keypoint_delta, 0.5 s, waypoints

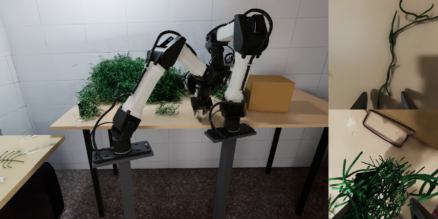R 297 241 989, 27 91 31, 48 15 -86, 66. L 182 395 912, -2 91 41, 100 1 4, 42. Camera 471, 0 38 93, 100 1 0

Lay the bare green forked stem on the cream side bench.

R500500500502501496498499504 L499514498483500499513500500
